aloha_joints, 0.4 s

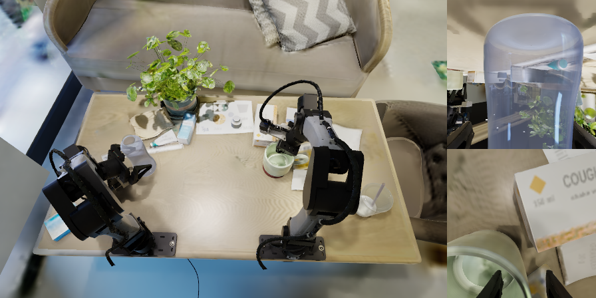R joints -5 94 61 -45 -17 -71, 328 -210 67, 23 27 -94, 92 -39 11, 44. L joints 42 84 39 -41 60 -97, 259 266 88, 60 -62 -50, 70 71 -4, 92. Camera -148 -42 905, 48 3 -88, 3 -100 -2
[0.729, 1.462, 0.672, -0.716, 1.046, -1.695, 0.98, -0.084, 1.638, 1.065, -0.786, -0.293, -1.247, 0.47]

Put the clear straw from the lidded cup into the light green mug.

[0.880, 1.492, 0.799, -1.196, 1.050, -1.283, 1.00, -0.125, 1.562, 1.162, -0.978, -0.239, -1.163, 0.47]
